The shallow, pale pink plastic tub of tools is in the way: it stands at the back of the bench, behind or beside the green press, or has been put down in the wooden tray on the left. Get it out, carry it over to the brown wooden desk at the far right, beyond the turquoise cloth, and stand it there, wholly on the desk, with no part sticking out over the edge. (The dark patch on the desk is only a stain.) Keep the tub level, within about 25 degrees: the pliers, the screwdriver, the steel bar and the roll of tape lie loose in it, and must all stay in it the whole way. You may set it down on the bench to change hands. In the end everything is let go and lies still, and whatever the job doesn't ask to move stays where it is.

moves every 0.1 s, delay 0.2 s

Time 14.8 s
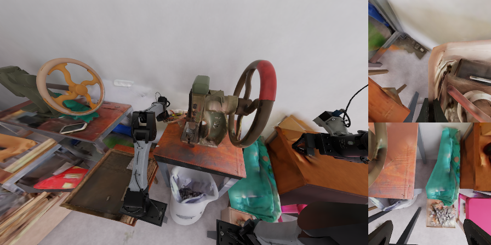C544 R613584301508588547598501480092 L454648416483586548591495541007

R455482492512502498500 L476466490501495500494
R462487495510502500500 L480467492502496500494
R462490495510502501500 L480467489503498501494
R461493496509501501500 L479468484502500501494
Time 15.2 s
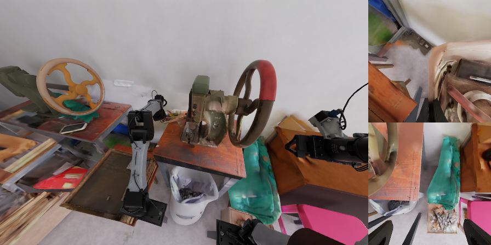C544 R602579298514583555598498479092 L447644412481588543589497546007

R461494494509500502500 L480474479499501502494
R462494493508500501500 L478482472496504502494
R463498494507499501500 L477490466494506502494
R465501495506498501500 L480497465493508501494
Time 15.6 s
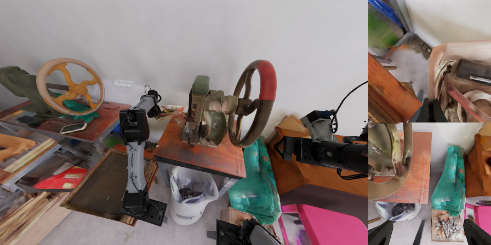C544 R589577297513577563598499481092 L439632410478586546587496549007

R468505494504497501500 L482497464494511500494
R469508495503495501500 L484495463495514500494
R473509496502495501500 L488496466496515499494
R471512497502493501460 L491496466497518499494
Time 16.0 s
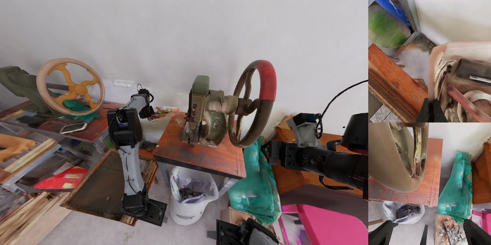C544 R576577296509572569599499488092 L428628400477587543589500546007

R468515498502491500460 L493499463497521498494
R476513497501493500462 L500504469497519498494
R476514497500492500480 L503506468497521498494
R472515498501489500491 L507507465497524497494
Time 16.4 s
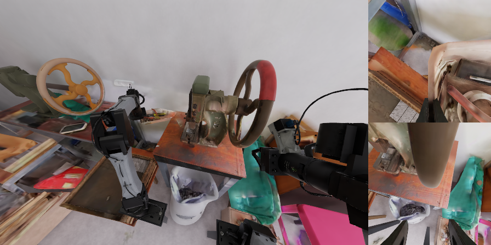C544 R564581295499570571600500501048 L420623389481587545593502535007

R477514499500491501500 L510510470496521496494
R477514498501491500500 L514510468497522496494
R473514498502489500500 L520512463497524496494
R477513497500492500500 L522514467497522495494
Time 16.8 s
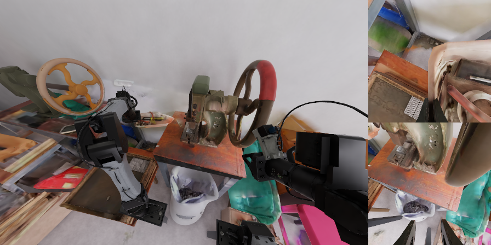C544 R556585295490570571599500513034 L417621380486587547597504522007

R478513498500492500500 L526514468497523495494
R475514499501491500500 L532516466497523494494
R477514498501491500500 L533519467496522494494
R476515498501491500500 L538520467497522494494
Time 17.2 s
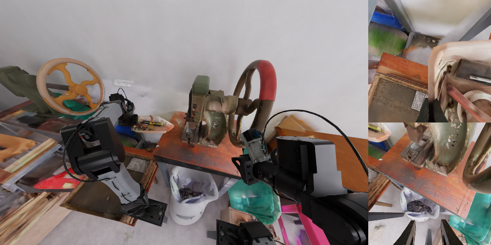C544 R547589295481569570596500526034 L418619371492587549600505507007

R473515499501490500500 L542521467497522493494
R471516498501488500500 L545523465496522493494
R471517497500489500500 L548524467496522493494
R471518496500489500500 L551526468496521492494
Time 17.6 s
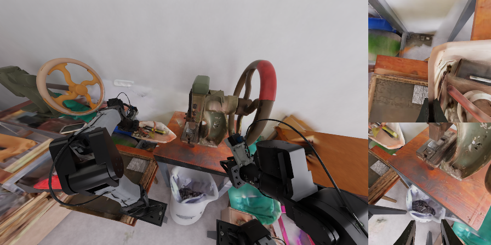C544 R537594295470568567591500541034 L424619360499587549599506490007

R469519496500489500500 L556528468495522492494
R481514498499494499500 L547526477495518492494
R481514497499495499500 L546526477495518492494
R477514496500494499500 L548529474494517492494
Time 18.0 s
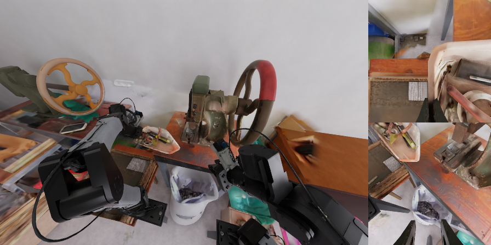C544 R525599293458567561583500556034 L434621350506587549596508474007

R471517494500493499500 L554532470494519492494
R470519492499494498500 L557532471494520492494
R469519491499495498500 L556532471494520492494
R473517492499497499500 L552531473493518492494
